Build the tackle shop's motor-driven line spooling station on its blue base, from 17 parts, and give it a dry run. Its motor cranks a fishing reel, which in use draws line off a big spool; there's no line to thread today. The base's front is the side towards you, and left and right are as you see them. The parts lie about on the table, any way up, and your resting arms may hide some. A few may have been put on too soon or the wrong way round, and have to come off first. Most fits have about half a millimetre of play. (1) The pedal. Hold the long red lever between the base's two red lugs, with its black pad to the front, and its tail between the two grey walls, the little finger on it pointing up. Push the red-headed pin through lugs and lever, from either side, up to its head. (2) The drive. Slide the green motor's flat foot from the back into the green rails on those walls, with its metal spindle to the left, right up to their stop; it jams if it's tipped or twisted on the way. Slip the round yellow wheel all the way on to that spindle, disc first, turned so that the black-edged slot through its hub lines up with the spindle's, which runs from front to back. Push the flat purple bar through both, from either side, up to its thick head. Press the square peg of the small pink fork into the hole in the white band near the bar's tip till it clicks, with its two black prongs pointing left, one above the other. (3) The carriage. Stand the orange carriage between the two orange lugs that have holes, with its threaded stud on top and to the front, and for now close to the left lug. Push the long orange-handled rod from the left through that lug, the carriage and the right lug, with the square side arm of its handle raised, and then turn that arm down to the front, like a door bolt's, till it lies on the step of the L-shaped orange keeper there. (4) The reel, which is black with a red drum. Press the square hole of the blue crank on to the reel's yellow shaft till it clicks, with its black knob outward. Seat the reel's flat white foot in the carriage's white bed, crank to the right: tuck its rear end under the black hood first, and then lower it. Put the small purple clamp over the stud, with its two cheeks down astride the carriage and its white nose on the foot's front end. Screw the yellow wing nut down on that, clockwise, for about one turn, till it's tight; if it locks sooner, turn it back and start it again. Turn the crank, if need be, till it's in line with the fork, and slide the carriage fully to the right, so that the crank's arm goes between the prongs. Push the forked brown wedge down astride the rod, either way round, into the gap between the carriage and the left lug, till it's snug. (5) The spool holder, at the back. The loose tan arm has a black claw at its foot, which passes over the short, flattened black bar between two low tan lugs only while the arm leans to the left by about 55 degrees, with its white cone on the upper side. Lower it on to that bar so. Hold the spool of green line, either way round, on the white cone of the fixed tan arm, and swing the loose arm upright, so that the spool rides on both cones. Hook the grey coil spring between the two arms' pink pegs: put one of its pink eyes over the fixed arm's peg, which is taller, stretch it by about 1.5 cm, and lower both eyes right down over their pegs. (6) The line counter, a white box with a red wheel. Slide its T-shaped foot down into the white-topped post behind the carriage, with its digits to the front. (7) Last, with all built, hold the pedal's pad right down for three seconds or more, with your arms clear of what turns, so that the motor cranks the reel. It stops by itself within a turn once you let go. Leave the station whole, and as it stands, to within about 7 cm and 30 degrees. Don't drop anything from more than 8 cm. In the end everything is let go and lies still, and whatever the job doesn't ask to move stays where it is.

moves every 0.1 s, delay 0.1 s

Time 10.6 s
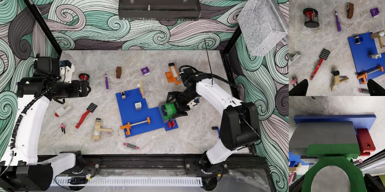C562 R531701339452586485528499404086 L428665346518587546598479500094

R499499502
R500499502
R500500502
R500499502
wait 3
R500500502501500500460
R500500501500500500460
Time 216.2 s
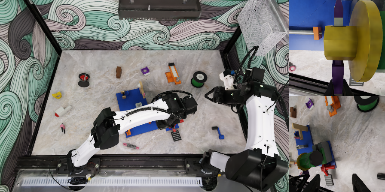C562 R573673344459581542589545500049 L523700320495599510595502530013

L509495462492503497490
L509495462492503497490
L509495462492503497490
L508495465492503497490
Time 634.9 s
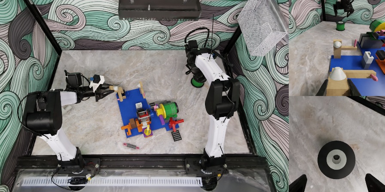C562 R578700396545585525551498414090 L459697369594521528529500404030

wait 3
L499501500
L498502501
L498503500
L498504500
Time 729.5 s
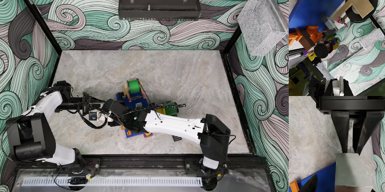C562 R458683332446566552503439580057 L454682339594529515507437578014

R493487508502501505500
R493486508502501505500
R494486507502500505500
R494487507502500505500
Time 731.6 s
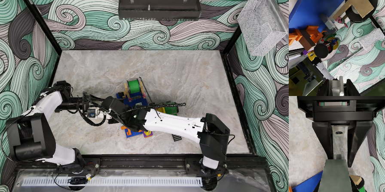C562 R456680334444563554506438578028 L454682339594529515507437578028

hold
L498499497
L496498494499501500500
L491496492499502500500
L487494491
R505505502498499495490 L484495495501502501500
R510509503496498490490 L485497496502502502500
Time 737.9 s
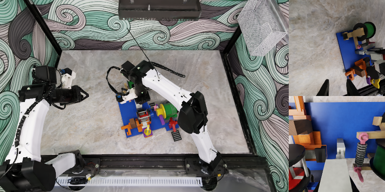C562 R495696348498600499471501596028 L433673344541581543589455500028

R503501498
R502498499
R502497499
R502497499
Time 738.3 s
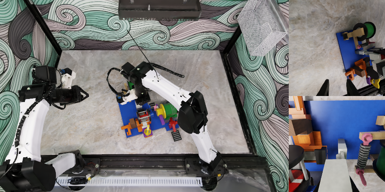C562 R495698348498600498471501596028 L433673344541581543589455500028

R502496499
R502495499
R502494499
R502494499
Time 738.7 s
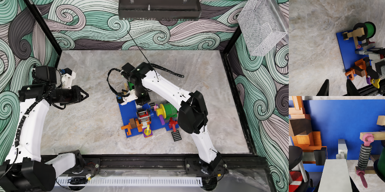C562 R495699348498600498471501596028 L433673344541581542589455500028

R501495499
R501497499
hold
hold
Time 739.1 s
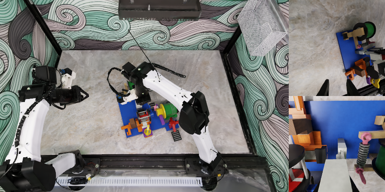C562 R495697348497600499471500596028 L433673344541581542589455500028

hold
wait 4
R499500501500499501490
R499501501
R499502501
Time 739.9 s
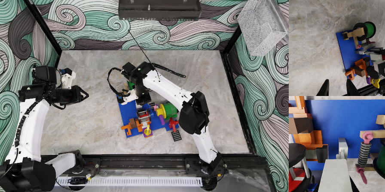C562 R496697348498600498471501596028 L433673344541581542589455500028

R498503500
R498504500
R497505501
R497506501
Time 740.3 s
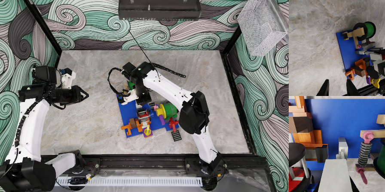C562 R496698348498600498471501596028 L433673344541581542589455500028

R497507501
R497508501
R497509500
R498510500
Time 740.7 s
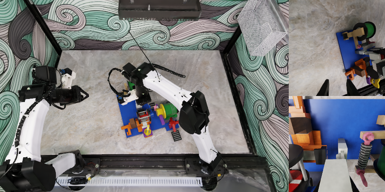C562 R495699348497600499470501596028 L433673344541581542589455500028

R499511500
R499511500
R499510500
R499509500
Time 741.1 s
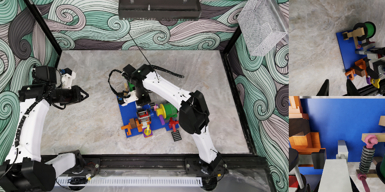C562 R495702348497600498470501596028 L433673344541581542589455500028

R500509499
R501510498499500499490
R502509497
R503509496498500498490
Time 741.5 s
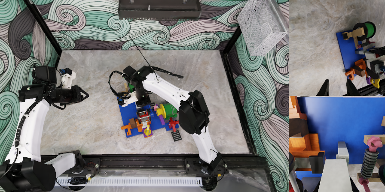C562 R495704348497600498470501596028 L433673344541581542589455500028

R503509496498500498490
R503509496498500497490
R503509496498500497490
R503509496498500498490
R503509496498500498490
R503509496498500497490
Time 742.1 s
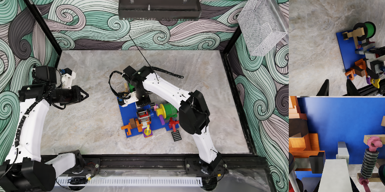C562 R495704348497600499470500596028 L433673344541581542589455500028

R503509496498500497490
R503509497498500497490
R503509497498500497490
R501504498499500499516
R500500499500500500516
R500500499500500500514
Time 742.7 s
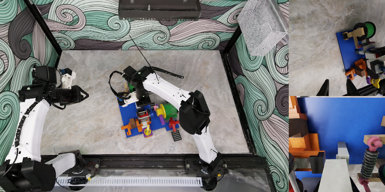C562 R496705347498600498470502596042 L433673344541581542589455500028

R497497502
R496496504
R496496504
R499487501500500500500
R503479498499500499500
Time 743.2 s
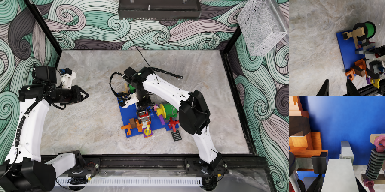C562 R497705347499600497470502595042 L433673344541581542589455500028

R501465493501500498500
R499457489502499498500
R496450475506498497487
R494446461510497496486
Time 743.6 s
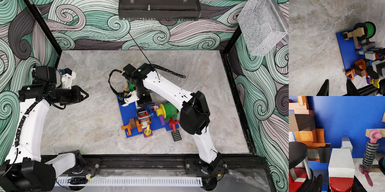C562 R496697347500600500470500595037 L433673344541581542589455500028

R497444444510496496478
R500449443504496498485
R505449430500494499492
R509465448503497499490
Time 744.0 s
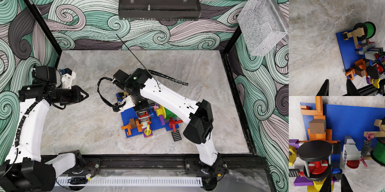C562 R494684334503599511464491593016 L433673344541581542589455500028

R512474459505499499490
R512476464507499500500
R514477465508498501496
R518480466509498501500
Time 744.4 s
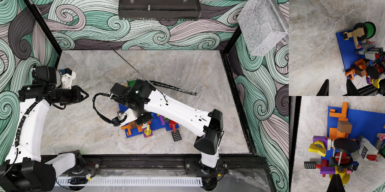C562 R497677319505599513459491591001 L433673344541581542589455500028

R521483466509498501500
R514486479507499501500
R516491481507499502500
R519496480507498502500
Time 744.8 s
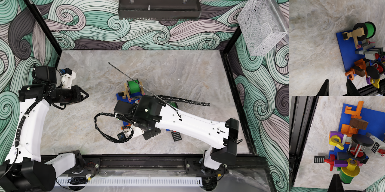C562 R504673306506598518454486588000 L433673344541581542589455500028

R525499476508496502500
R524501476507495505500
R523506482507495506500
R521509488506496506500
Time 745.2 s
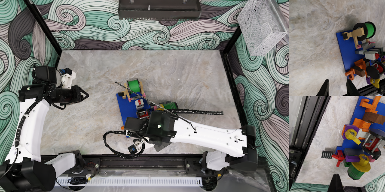C562 R514676298508597522448485584000 L433673344541581542589455500028

R516516498505496506500
R513521507505495506500
R511523512504495506500
R508524519503496506500
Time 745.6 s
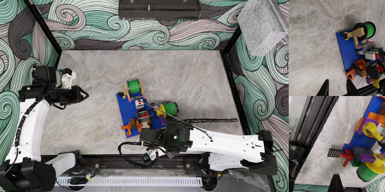C562 R525683295507597524444484581000 L433673344541581542589455500028

R505524525502496506500
R505526527501496506500
R498517520501496506500
R499516519500497506500
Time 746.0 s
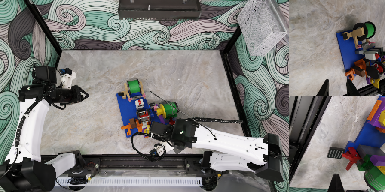C562 R533693301508597523444485582000 L433673344541581542589455500028

R501517520500499506500
R506519520500500505500
R507518518500500504500
R504515516501499505500
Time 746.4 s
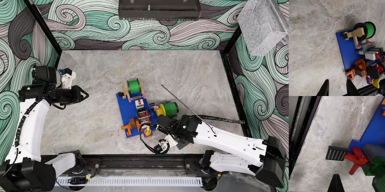C562 R539701306509598520446488583000 L433673344541581542589455500028

R500510514501499505500
R498509512502499505500
R497508512502500506500
R496506510502500505500
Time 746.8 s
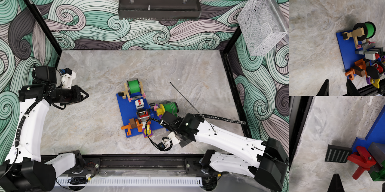C562 R542705308509598519447489584000 L433673344541581542589455500028

R494505510502500505500
R491505509503499505500
R492506509503500504500
R494506507502500503500
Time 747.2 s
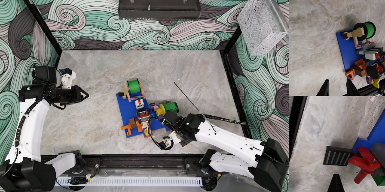C562 R543708309508598519448488584000 L433673344541581542589455500029

R495506507502500503500
R496507506501500502500
R496507505
R495503506
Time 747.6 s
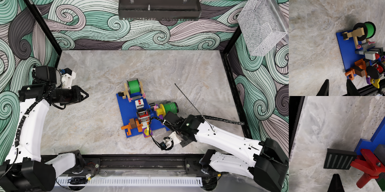C562 R543711309508598519448488585000 L433673344541581542589455500029

R494501506
R493500506
R493500505
R494500505
